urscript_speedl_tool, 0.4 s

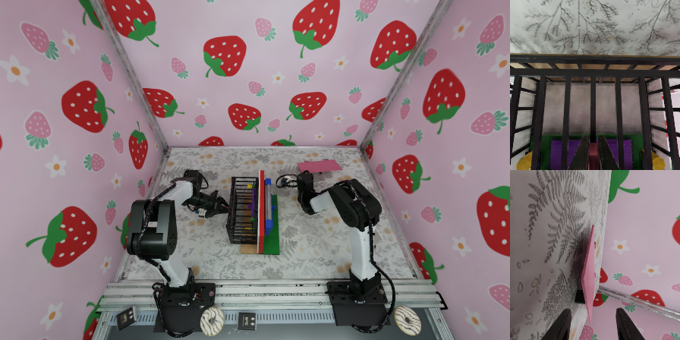R 259 821 622, 25 32 91, -4 -94 35, 40. L -103 769 402, 79 62 -1, 2 -1 100, 7. Camera 878, 0 78 62, 100 0 0

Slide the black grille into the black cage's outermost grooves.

speedl(in_tool([0.000, 0.000, 0.000, 0.00, 0.00, 0.00]), a=5) # right
rq_move(143) # right
speedl(in_tool([-0.003, 0.000, 0.001, -0.01, -0.03, 0.02]), a=5) # left
rq_move(251) # left
